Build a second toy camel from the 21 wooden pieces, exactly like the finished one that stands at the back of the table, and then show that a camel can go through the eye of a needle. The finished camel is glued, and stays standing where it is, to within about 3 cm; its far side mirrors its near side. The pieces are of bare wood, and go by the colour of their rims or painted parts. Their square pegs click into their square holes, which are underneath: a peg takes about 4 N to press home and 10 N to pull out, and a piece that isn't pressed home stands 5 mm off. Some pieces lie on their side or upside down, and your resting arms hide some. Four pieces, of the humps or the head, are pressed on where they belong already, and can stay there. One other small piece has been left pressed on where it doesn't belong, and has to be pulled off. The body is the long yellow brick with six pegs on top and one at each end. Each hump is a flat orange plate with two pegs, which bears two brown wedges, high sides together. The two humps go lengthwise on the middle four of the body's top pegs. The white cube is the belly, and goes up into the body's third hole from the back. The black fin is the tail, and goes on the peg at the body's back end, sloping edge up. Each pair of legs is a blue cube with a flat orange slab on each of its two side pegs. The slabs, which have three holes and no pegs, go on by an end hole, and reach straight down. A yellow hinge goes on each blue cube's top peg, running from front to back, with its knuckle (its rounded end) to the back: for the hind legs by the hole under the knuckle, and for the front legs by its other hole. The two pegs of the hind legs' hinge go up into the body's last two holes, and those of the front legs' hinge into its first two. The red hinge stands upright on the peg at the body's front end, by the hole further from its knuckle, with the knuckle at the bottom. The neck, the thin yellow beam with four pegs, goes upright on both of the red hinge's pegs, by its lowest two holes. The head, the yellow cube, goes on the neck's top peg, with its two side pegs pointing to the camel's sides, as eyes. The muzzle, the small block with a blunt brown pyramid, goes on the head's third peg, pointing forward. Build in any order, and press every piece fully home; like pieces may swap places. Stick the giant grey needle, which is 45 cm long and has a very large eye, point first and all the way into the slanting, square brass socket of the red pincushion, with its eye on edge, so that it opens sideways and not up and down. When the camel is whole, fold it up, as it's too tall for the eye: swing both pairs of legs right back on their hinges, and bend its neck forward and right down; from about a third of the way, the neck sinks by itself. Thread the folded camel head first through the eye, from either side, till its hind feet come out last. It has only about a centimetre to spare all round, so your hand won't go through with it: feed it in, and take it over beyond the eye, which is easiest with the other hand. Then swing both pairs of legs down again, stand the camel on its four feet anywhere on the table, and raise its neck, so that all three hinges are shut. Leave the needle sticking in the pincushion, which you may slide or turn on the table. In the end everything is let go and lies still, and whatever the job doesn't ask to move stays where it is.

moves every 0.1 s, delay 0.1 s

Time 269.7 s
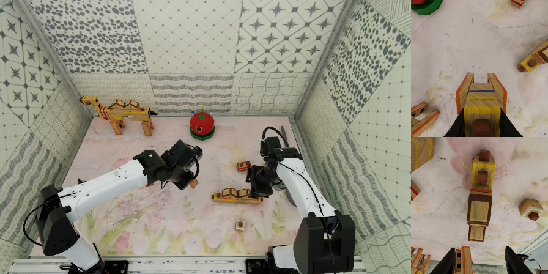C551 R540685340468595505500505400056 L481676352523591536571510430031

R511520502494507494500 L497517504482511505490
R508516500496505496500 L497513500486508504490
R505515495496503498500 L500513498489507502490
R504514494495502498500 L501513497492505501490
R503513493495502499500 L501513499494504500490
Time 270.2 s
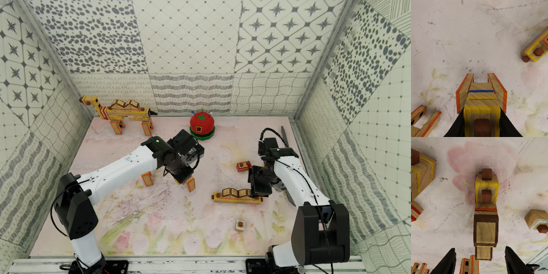C551 R542690343472596505496504400056 L479681354520596520565503424031

R503512493495502499500 L501513502495502500490
R503510492495502499500 L501511502495502500490
R503508492494501499500 L502513501496501500490
R503506492494501499500 L502514501497501500490
R503506491494501499500 L502514501
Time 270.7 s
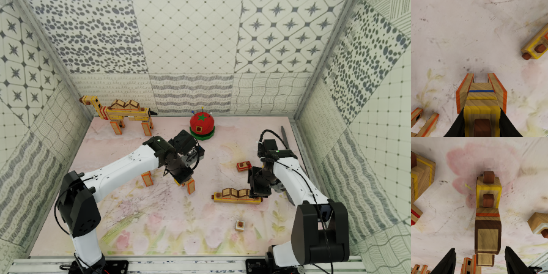C551 R542692343473596506495504400056 L479683354520596518564501423031

R503505491495501499500 L502514501
R503504491495501499500 L502512501
R503504491495501499500 L503509502
R503504491494501499500 L503508501
R503504491494501499500 L502508501
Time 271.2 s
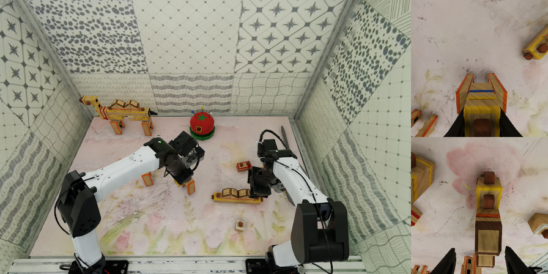C551 R542692343473596506495505400056 L479684354520596518564501423031

R503504491494501499500 L502508501
R503504491495501499500 L502508501
R503504491495501499500 L502508501497501500490
R502504491495501499500 L502508501497501500490
R502504491495501499500 L502508501497501499490
R502504491495501499500 L502508501
R503504491495501499500 L502507501
R503504491495501499500 L501507501
R502503492495501499500 L501507501
R502503492496501499500 L501508501
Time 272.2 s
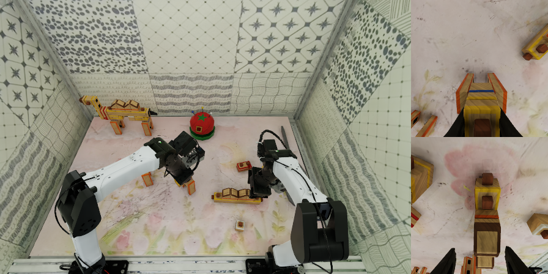C551 R543692343473596505495503400056 L479684354520596517564501423031

R502503492496501500500 L501507501
R502502493496501500500 L501508501
R501502493496500500500 L501507501
R501502493496500500500 L501507501
R501502494497500500500 L501507501
R501502494497500500500 L501508501
R501502494497500500500 L501508501
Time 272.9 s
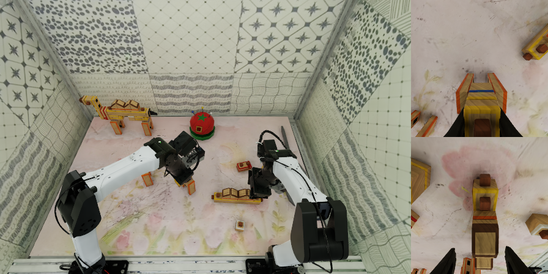C551 R543693342473596504494502400056 L479685354521596517563500423031

R501502494497500500500 L501507500
R501502494497500500500 L501507500
R501502494497500500500 L501507500
R501502494 L501507500
R501502495 L501506500
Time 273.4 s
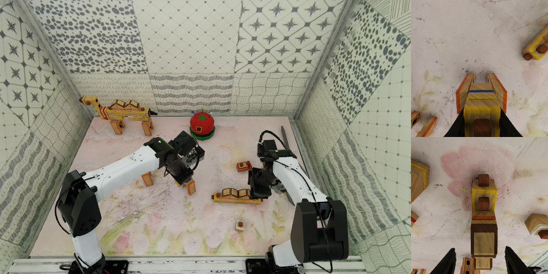C551 R543693342473596503494501400056 L479685354521596517563500423031

R501501497 L501506500
L501506500
L501505500
L500504500
L500504500
R499506500 L499504501499500501490
R497512501 L498504502499499501490
R496518501 L498505503
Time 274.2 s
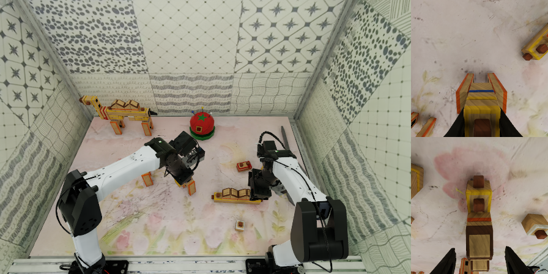C551 R543694340474596500494499400056 L480685354521596516563499423031

R494520504 L498506503
R494521507503501500500 L498505503
R493519508504501500500 L499504502
R493514508504501500500 L499504501
R494511509504501500500 L499504501
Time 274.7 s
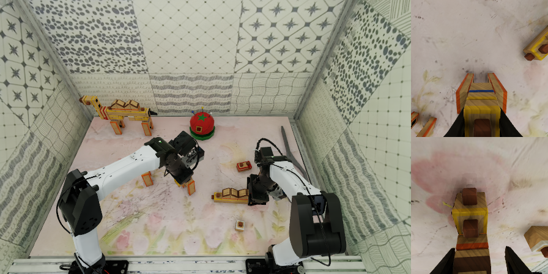C551 R542703339474596499493497400056 L479686355520597516564499423031

R495510509504500500500 L499504501
R495510507503500499500 L500504501
R495508506 L500504501
R495507506 L499504501
R496507506 L499503501
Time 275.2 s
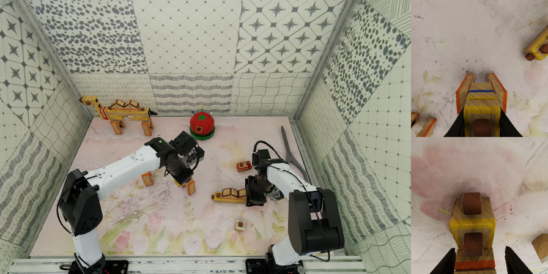C551 R541706340474597500493498400056 L479686355520597516564499423031

R497506504 L499502501
R497503504 L500502501
R496500506503500501460 L500502501
R495498507504500501460 L500502501
R495498506503500501464 L500502501
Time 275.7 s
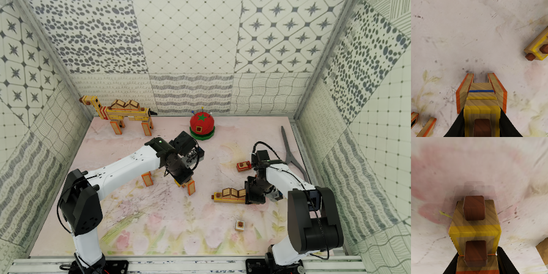C551 R541707341474597501492499400031 L479686355520597516564499423031

R495498505503500501470 L500502501
R495498505503500501470
R495498505503500501470
R495498505503500501490
R495498505503500501490
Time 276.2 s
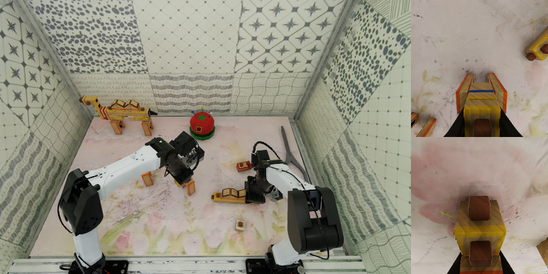C551 R541707341474597501492499400031 L479687355520597516564499423031

R496498504
R497498504
R498498504
R498498504
R499498504
R499488503 L499502500500500501519
R499479503 L498503499499500501520
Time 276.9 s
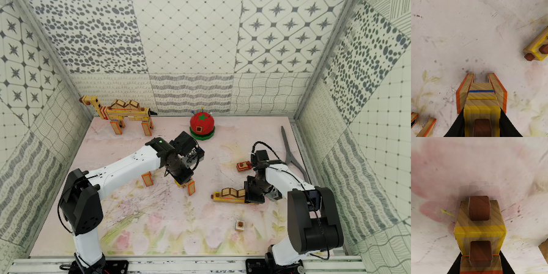C551 R540707341474597501492499400031 L479687355520597516564499423032

R498464503503498500490 L497496498499500501518
R498451504504496500490 L497487497
R498450501505490500490 L497474495
R498456493503485499490 L496465493
R498466486501480497490 L495460483501501499500
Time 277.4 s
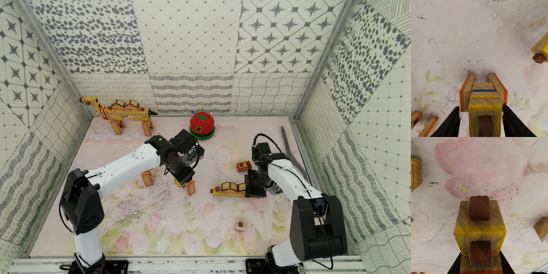C551 R540695343474597505497504400031 L479682356520597516564499423049

R498471484500477497490 L494459473503501497500
R499476488501480498490 L493467471503501497500
R500476490503479498490 L498472462506502493500
R499476490505478498490 L502482455508502490500
R498478492505480498490 L503491460507502491500
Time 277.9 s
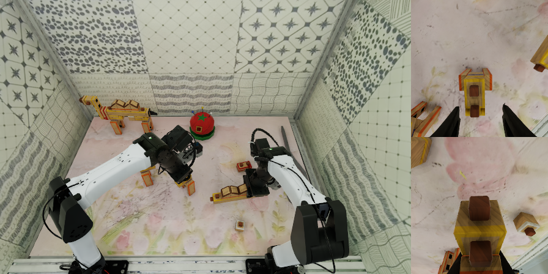C551 R539689339477597498520503402031 L478673347526595519562499421049

R498477492506478499490 L511494467509502486500
R499477492506476499490 L518496473511503481500
R498477492507473498490 L521503474512505479500
R498477491508472498490 L527501478512507477500
R498478491508471498490 L532498488513509476500
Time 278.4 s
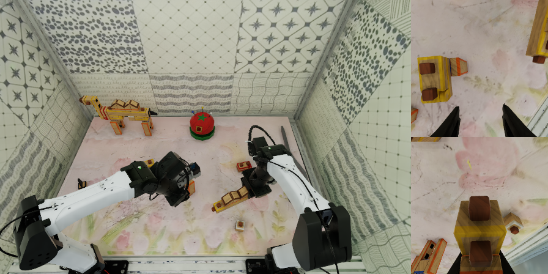C551 R537684336480598497545507411031 L480679333540589524556498417049

R499479491508471498490 L535498492513510475500
R498480492508471498490 L536498493513512475500
R498482492507470499490 L536497493514514475500
R498483491506470498490 L537494495515516475500
R499484492505470498490 L538492495516517475500
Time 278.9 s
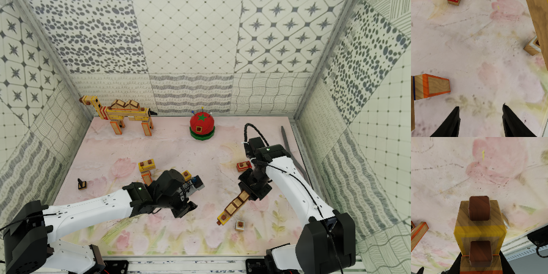C551 R536681332483599497572510431031 L488688330560576527545496411049

R498486491504470498490 L538493496517517475500
R499488491502470498490 L538498496517517476500
R499492491500471498490 L537501496518518478500
R499494491498472497490 L537498497519518477500
R500499492496474497490 L536494498521517477500
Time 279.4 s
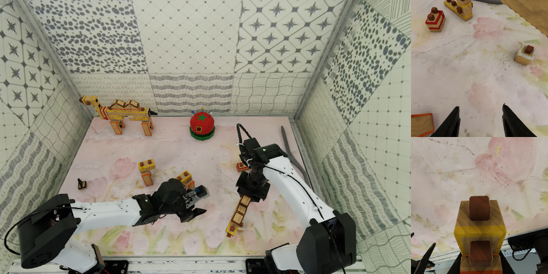C551 R535680329488599493590508458031 L499697330577559524528502404049

R500502493494477497490 L532491498521516477500
R501500495495483498490 L524484497517512481500
R501501496494487498490 L521482497516511482500
R501502497493490498490 L519482496515510484500
R501502497493492498490 L516488495513510486500
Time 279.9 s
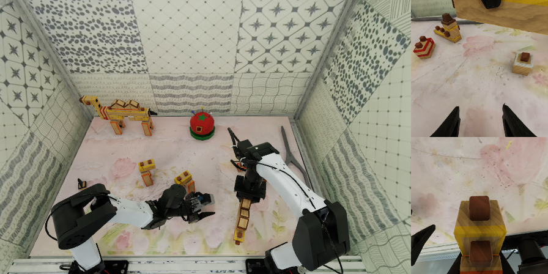C551 R534683327493598483597502475031 L508700331589541520516514402049

R501502497493493498490 L513492494511509489500
R502500496494495498490 L512489495510508489500
R502500496494496498490 L511488496510507489500
R502499496495497499490 L509487497508505491500
R501498496495497499490 L509487498508505491500
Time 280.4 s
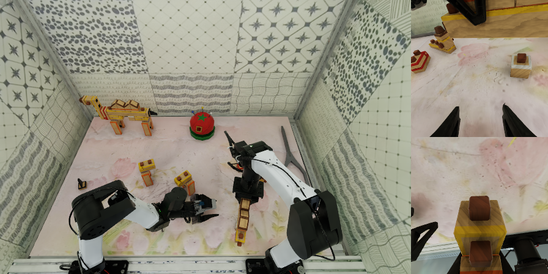C551 R534687327496597477598499478031 L511703330593534516509521403049

R501498496495497499490 L510486499509505490500
R501498496496497499490 L510488499508505491500
R501496496496497500490 L507487498506504493500
R501495496497497500490 L505484498505503494500
R502494496497497500490 L504483498504502494500
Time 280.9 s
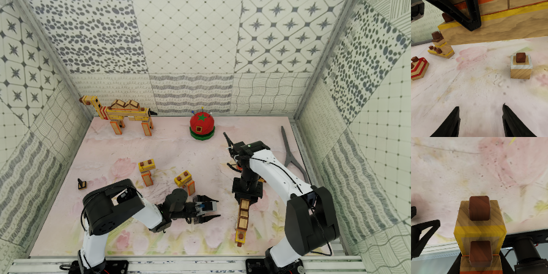C551 R534688327497597475598497478031 L513704330594530515507525404049

R502494496498497500490 L503485498503502495500
R502494496498497500490 L503486498503501495500
R501494496497498500490 L503487498503501495500
R501494496497498500490 L503487498503501495500
R502494496497498500490 L503488498502501496500
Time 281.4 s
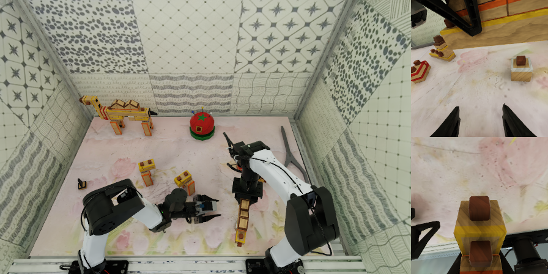C551 R534688327497597475598497479031 L513703330595528515507527404049

R502494496498498500490 L502489497502501496500
R502494496498498500490 L502490497502501497500
R502494496498498500490 L502490497502501497500
R502494496497498500490 L502490497502501497500
R501494496497498500490 L502490497502501497500
R501494497498498500490 L502490497502501497500
R501495498 L502490497502501497500
R501495498 L501491498502501497500
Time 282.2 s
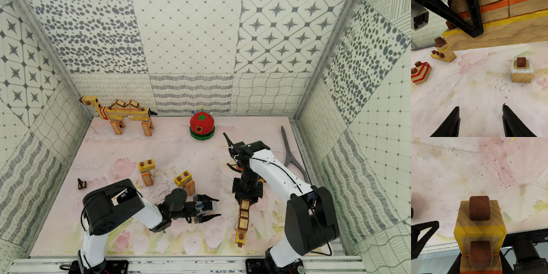C551 R534688327497597474598497479031 L513702330595527515508527404049

R501495498 L501492499
R501495498 L500494499
R501495498 L500495499
R501496498 L500495499
R501498498 L500496498
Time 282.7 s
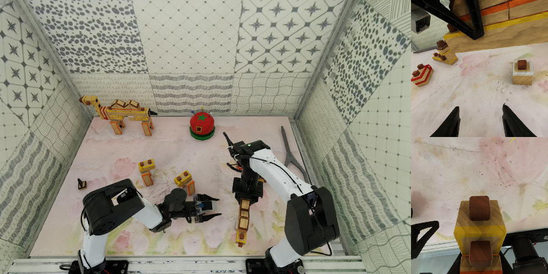C551 R534687327497597474598497480031 L513701330595526515508528404049

R501499498 L500496498
L500496498
L500496498
L500496498
L500496499
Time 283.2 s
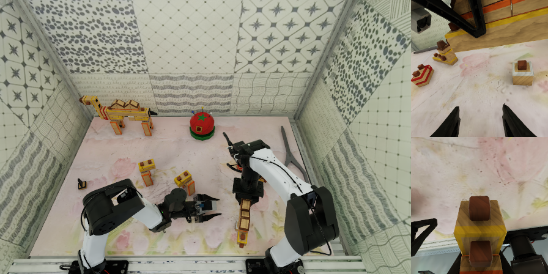C551 R535686326498596472598497481031 L513701330596525515508528404049

R499506503 L500496499
R498511505502500501490 L500497499
R498516505 L500497499
R498519505503500501490 L500496499
R499516503 L500496499
R500515503 L500496499
R500514502 L500496499
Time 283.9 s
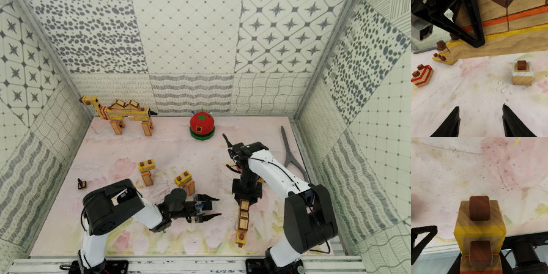C551 R534690328497597474598498481031 L513701330596525515508528404049

R500514501 L500497499
R500514500 L499497499
R500514500
R501514499
R501513499
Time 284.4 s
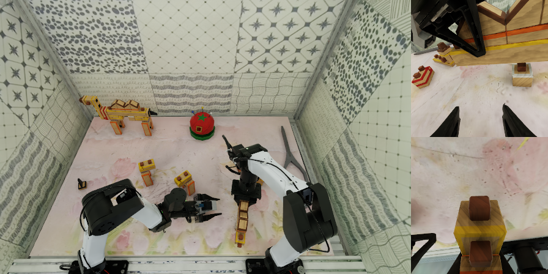C551 R534693328497597474598498481031 L514700330596525515508528404049

R501511499
R500509499
R500507499
R501507499
R501506498
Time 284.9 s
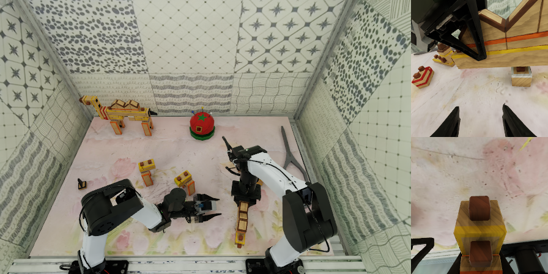C551 R534694328497597475598498481031 L513700330596525515508528404049

R501506498
R501506498
R501506498
R501506498
R501505498
R500504500
R500504499
R500504499
R501504499
R501503499
R500503499
R500503499
R500503499
R501503499
R501503499
R501503499
R500503499
R500503499
R500503499
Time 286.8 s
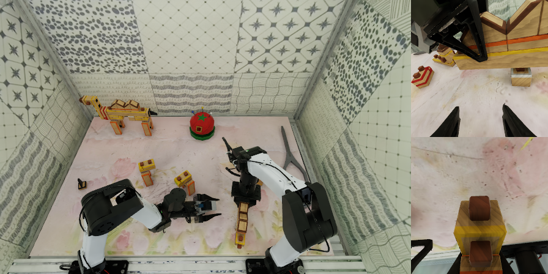C551 R534695327497597475598498481031 L513700330596525515508528404049

R500503500
R500502499
R500502499
R501503499
R502503498
R501504499
R501503499
R500503500
R500503500
R500503500
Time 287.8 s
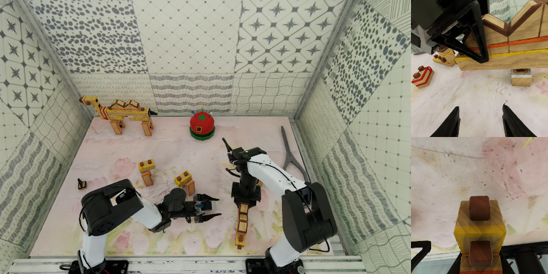C551 R534696327497597474598498481031 L513700330596525515508528404049

R500503500
R500504499
R500504499
R501504499
R500504500
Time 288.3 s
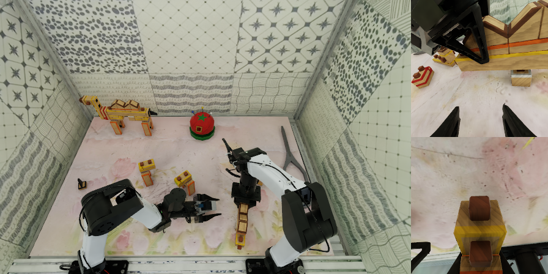C551 R534696327497597475598498481031 L513700330596525515508528404049

R500504500
R500504500
R501504499
R501504499
R500504499
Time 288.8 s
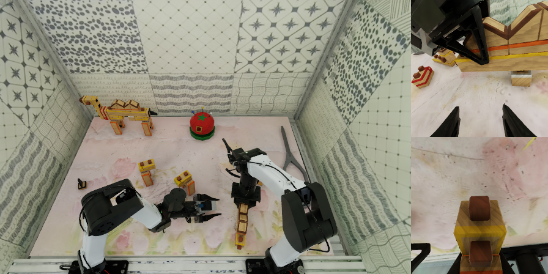C551 R534697327497597475598498481031 L513700330596525515508528404049

R500504499
R500504499
R500504500
R500504500
R500504500
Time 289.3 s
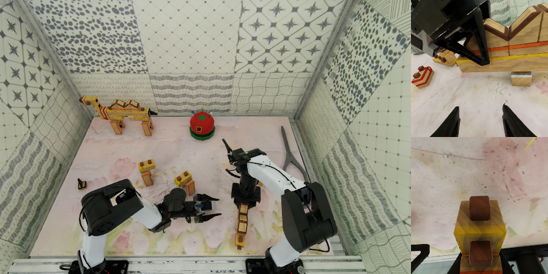C551 R534697327497597475598498481031 L513700330596525515508528404049

R500505499
R500505499
R501505499
R501504500
R501506503501500499490
R500508505502500499490
R500510508503500499490
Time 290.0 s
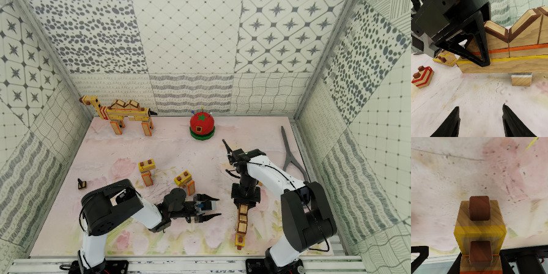C551 R534698327497597475598498481031 L513700330596525515508528404049

R501510508503500499490
R501511510505500499490
R501512512506500499490
R501513515507500498490
R501511514506500498490
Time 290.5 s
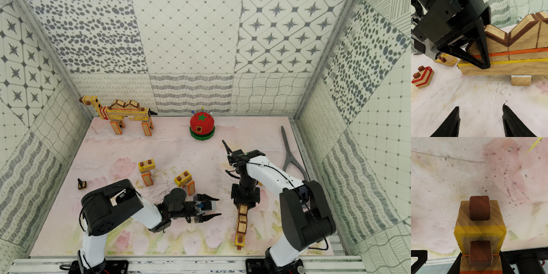C551 R534699327497597475598498481031 L513700330596525515508528404049

R501511514506500498490
R501511513506500498490
R501511513506500498490
R501511513506500498490
R502511513506500498490
R502511513506500498490
R502511513506500498490
R502511513506500498490
R501508510504500499490 L494499497498498500500
R501506507503500499490 L488499493497496501500
R500505506 L478497489496492502500
R499504505502500500490 L473495486495488501500
R500504506 L467494486494485502500
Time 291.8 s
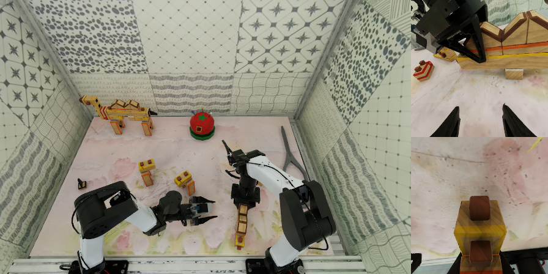C551 R534699327497597475598498481031 L507699326594528518511526404049

R500504506 L463495489493482502500
R499504506 L471495497494484502500
R499504505 L468499501493482504496
R499504505 L464503503491481506500
R499504506 L462508502491482508500
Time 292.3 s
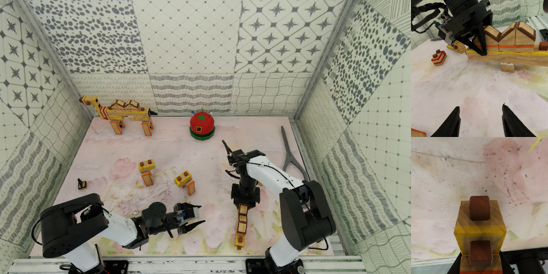C551 R534699327497597475598498481031 L493694322590529534528522406046

R499504505 L459509504490481510500
R499504506 L457512506489480512500
R499504506 L459516505489482512500
R499504506 L456519506488482514500
R499504506 L452524507487481516500
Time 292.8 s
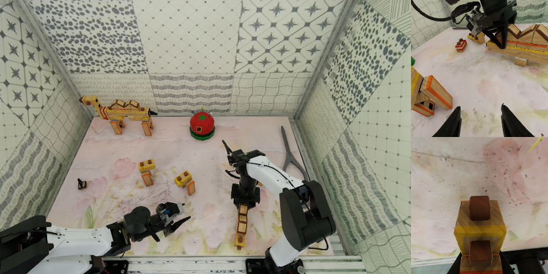C551 R534699327497597475598498481031 L480689322581534548545517412046

R499504506 L455524507488483516500
R499504505 L452524509487482516495
R499504505 L449526510485481518495
R500504505 L454522508487483516500
R500504505 L455514510487482514500
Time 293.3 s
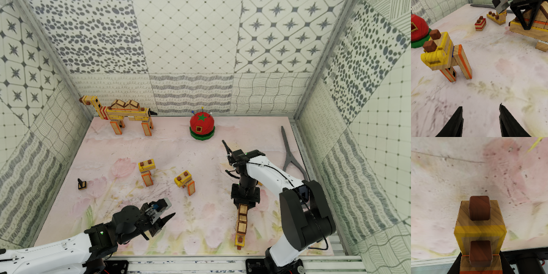C551 R534699327497597475598498481031 L464690326566547559560515421042

R499504505 L454510511487482514500
R499504505 L458508511488483512500
R499504505 L456506510488484512500
R500504505 L455506509487484512500
R499504505 L459504508488485510500
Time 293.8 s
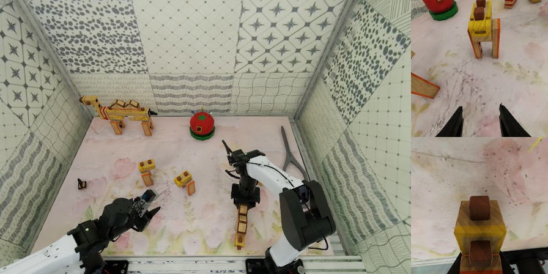C551 R534699327497597475598498481031 L448690331546560565574514434042

R499504505 L460503507487486509495
R499504505 L459503507486487509495
R500504505 L463501506487488508500
R500504505 L464499506487489507500
R499504505 L464502506485489507500
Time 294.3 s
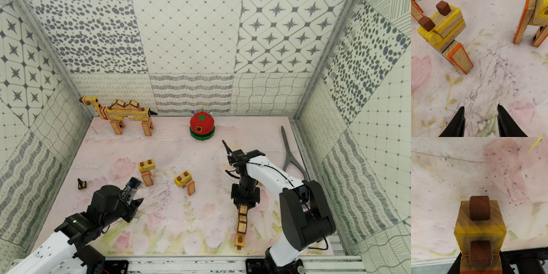C551 R534699327497597475598498481031 L433688336528570566585513449038

R499504505 L466503506486490507500
R499504505 L466501507486490506500
R500504505 L465500507485489505500
R499504505 L468499507487490504500
R499504505 L467499507486490503500
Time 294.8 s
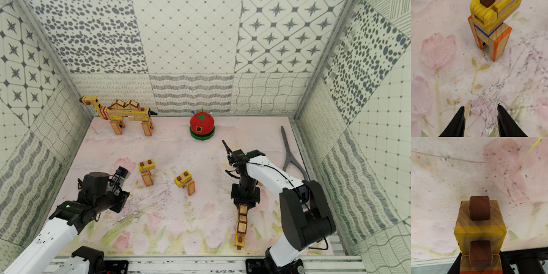C551 R534699327497597475598498481031 L417688342511580558593512465038

R499504505 L465500507485489502500
R500504505 L468498506487490502500
R500504505 L468498507486489501500
R499504505 L467500507485488500500
R499504505 L469501506486489500500
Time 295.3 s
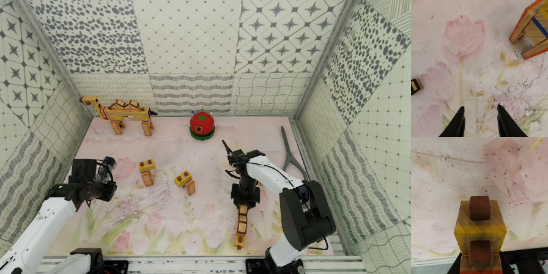C551 R534699327497597475598498481031 L404687347501588548597510480038

R499504505 L468501506485488499500
R499504505 L466501505484488499500
R499504505 L469501504485489498500
R499504505 L468503504485488498500
R500504505 L466504503484487497500
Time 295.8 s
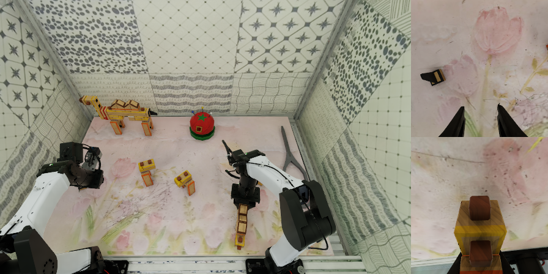C551 R534699327497597475598498481031 L390685352495593536600507496038

R500504505 L471504502485488497500
R500504505 L468505503484486496500
R499504505 L467506501483485495500
R499504505 L471507500485486495500
R499504505 L470510499484485494500
